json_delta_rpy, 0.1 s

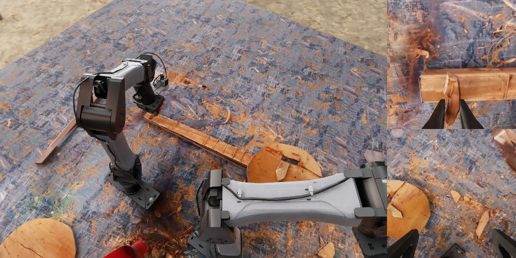R 162 -407 292, 32 -30 -90, -72 -70 -2, 92. L 261 292 67, 15 -4 -99, 11 -99 6, 19. Camera -156 -194 844, 46 33 -82, 58 -81 0

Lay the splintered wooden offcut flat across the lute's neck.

{"left": {"position": {"x": -0.2, "y": 0.8, "z": -2.9}, "rotation": {"roll": 0.7, "pitch": 0.1, "yaw": -0.4}, "grip": 0.00}}
